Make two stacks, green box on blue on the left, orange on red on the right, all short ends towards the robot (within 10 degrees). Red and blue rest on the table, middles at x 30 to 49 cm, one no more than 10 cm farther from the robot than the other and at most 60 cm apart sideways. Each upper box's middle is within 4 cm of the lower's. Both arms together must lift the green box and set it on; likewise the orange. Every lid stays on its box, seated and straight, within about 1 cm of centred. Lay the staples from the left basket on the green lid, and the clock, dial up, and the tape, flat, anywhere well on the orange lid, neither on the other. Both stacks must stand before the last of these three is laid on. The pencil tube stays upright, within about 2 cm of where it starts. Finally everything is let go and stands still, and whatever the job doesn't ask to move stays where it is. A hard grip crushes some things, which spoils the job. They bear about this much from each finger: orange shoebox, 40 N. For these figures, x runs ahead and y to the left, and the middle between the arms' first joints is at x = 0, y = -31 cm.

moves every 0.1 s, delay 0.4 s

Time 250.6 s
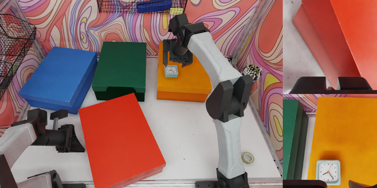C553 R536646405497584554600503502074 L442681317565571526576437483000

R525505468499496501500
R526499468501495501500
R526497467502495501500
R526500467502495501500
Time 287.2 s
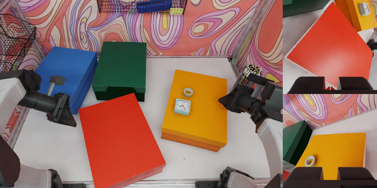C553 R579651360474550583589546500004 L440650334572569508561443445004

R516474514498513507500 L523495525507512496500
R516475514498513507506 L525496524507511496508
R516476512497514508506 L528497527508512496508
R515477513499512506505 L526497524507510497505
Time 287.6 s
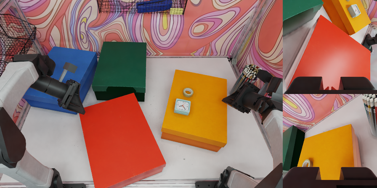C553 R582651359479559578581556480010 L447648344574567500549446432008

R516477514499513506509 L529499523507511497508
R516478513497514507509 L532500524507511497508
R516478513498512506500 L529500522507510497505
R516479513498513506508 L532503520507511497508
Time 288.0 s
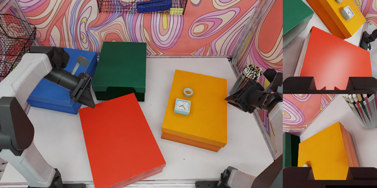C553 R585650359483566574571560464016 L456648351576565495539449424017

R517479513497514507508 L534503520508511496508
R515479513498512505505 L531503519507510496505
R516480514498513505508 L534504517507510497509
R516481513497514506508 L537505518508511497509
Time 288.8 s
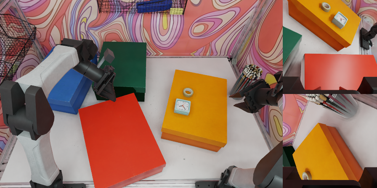C553 R590649358485578561548559435044 L475650361576564486519458411045

R515485515498513505507 L531511513508509499507
R515486513496515506507 L534513515510510499507
R514486513498513504500 L527511515509508499505
R515489515497514504505 L529514512509508500506
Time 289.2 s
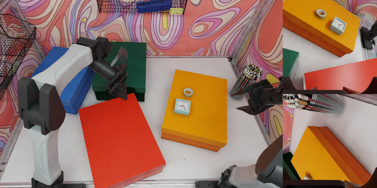C553 R592650358484583553533555424053 L486652365576563483508465407053

R515491514496515506506 L532515515511509499506
R514491514498513504500 L525513514509507499500
R514494515497514504505 L529516512509508499505
R514497515495515505505 L532518514511508499505
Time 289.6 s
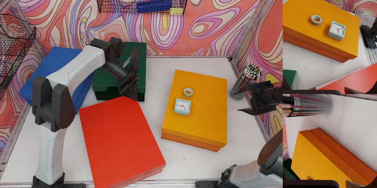C553 R594650357483587546519549415062 L495655367575563481499471404062

R514496515497513504500 L527515514510507499500
R513505513495514505500 L528518510509508499500
R510512510493514507500 L531520512511508498500
R509521511492516508500 L536524514513509498500
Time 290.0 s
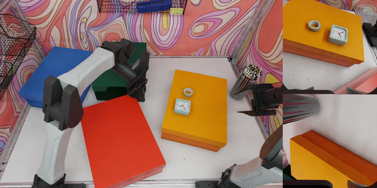C553 R595653357480590538504540408071 L505658371575563481491482402070

R509525511493515508500 L535526510511509499500
R507525511494514507500 L531525509510508499500
R507517511497511504500 L521518509508506499500
R506509508499507502500 L510504507506503499500
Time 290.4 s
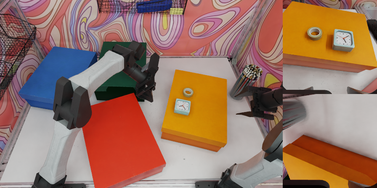C553 R596658357476592531489529405071 L515663373575563481482492402070

R505503505500505500500 L505493506505501499500
R505503503500504500500 L504487505505501498500
R504503502 L503484504505501498500
R505502503500502499500 L502484502504501498500
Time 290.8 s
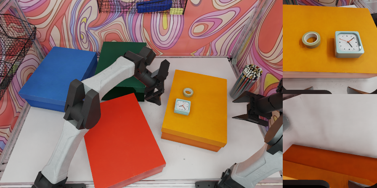C553 R596665357472593525478519404071 L522669374575563479475498403070

R505501503 L502483501504501498500
R505500504501502498500 L502480501504501498500
R505501503 L503477501505501498500
R504501503500502499500 L503476502505501497500
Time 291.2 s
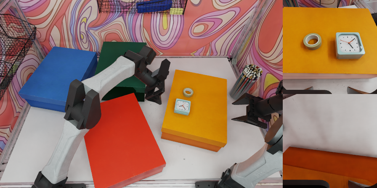C553 R596667355471593523476517404071 L522667374575563480475499403070

R505499504 L503480501505501497500
R506498506502502498500 L503482501504501498500
R506498507503502498500 L502483501504501498500
R506498507503501498500 L503483501505501497500
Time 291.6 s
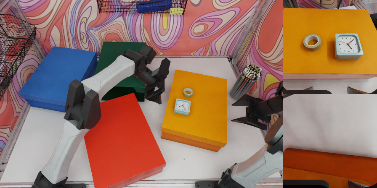C553 R596668354471593522475515404071 L522666374575563480475500403070

R506498507503501498500 L503485501504501498500
R506498508503501497500 L502485501504500498500
R506497508503501497500 L502485500504500498500
R505497508503501498500 L502486500504501498500
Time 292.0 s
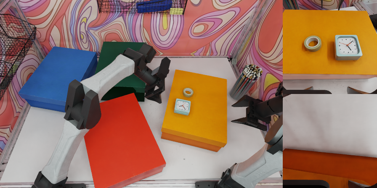C553 R596668354470593521475514404071 L522665374575563480475500403070

R505497508503501498500 L502486500504501498500
R505497508503501498500 L502486500504501498500
R505497508503501498500 L502486500503501498500
R506497508503501498500 L502486499503501498500
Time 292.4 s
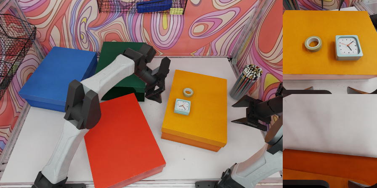C553 R596668354470593521475514404071 L522665375575563480475500403070

R505497507502501498500 L502486500504500498500
R505497507502501498500 L502486500504500498500
R505497507502501498500 L501486499503501498500
R505497507502501498500 L500486498503501499500
R505497507502501498500 L501486498503501499500
R505497507502501498500 L501486498503501499500
R505497507503501498500 L501486499503500498500
R505497507503500498500 L501486499503500498500
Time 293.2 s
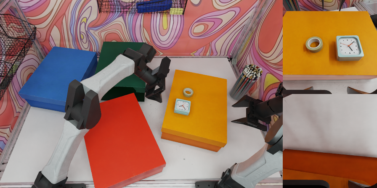C553 R596668354470593521474514404071 L523665375576563481475501403070

R504497506502500498500 L501486499503501498500
R504497506 L501486498503501499500
R504497506502500498500 L501486499503501499500
R504497506502500498500 L501486499503500498500
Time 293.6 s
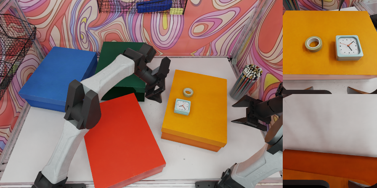C553 R596668354471593522474514404071 L523665375576563481475501403070

R504497506502500498500 L502485500504500498500
R504497506502500498500 L502486500504501498500
R504497506502500498500 L501486498503501499500
R504497506 L501486499503501499500
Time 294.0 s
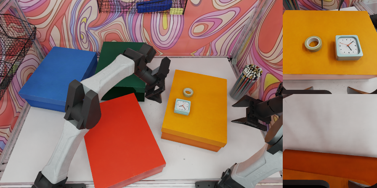C553 R596668354471593522474514404071 L522665374575563480474500403070

R504497509503500497500 L501483498504501498500
R504498511504499497500 L502479498506501497500
R499508508502499498500 L503494497505501498500
R494517506501498499500 L503510496503500499500
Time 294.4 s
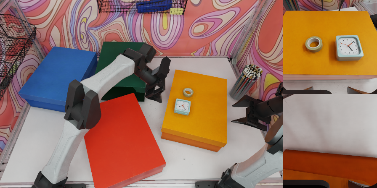C553 R596668354471593522474514405071 L522665374575563480474500403070

R490518502 L502515494
R486522494496498503500 L500525493497500503500
R487524492495499503500 L500528495497499503500
R489524493496499503500 L502534497497499503500
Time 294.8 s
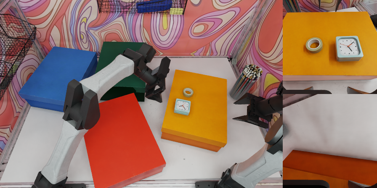C553 R599668359476593528475522406071 L523665375577561482474504403070

R488529493496499503500 L500547494495499504500
R487533493496499503500 L501553493494499505500
R486527492495498503500 L500548492494499505500
R485527492495498503500 L501548493494499505500
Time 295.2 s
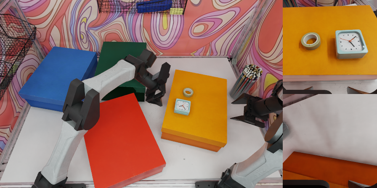C553 R598672360476593528475522406071 L524672374576562482474503403070

R486527494497499502500 L504544496496499504500
R481519495498499502500 L511530497498500502500
R476508494498499503500 L516519494498500501500
R474501496500498504500 L519510489498502499500
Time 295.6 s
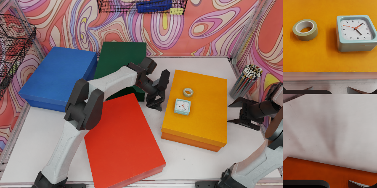C553 R597679360476593528476522406071 L524683374576562480474501403070

R476498497501498505500 L520503488498503498500
R478495496502498506500 L517501489498503497500
R482494496502498506500 L515501491498503497500
R480493497502498507500 L517501489498504497500
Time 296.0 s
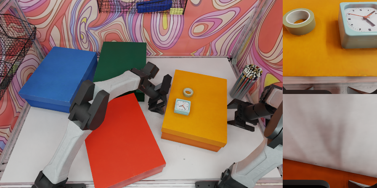C553 R593683361475593527477522405071 L528687372576562480473501404070

R478493497503497508500 L519500487498505496500
R476492497503497508500 L521499485498506495500
R474492497503497509500 L523498483498506495500
R472491498503497510500 L525497481497507494500
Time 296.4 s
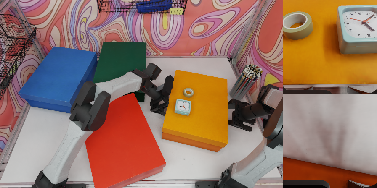C553 R592684361475593527477521405071 L529687372576562480473501404070

R470490498504496511500 L526496479497508494500
R469490498504496511500 L527496479498508494500
R470490498503496511500 L526496480498508494500
R470490498503496511500 L526496479498508494500
R470490498503496511500 L526496480498508493500
R470490498503496511500 L526496479498508494500
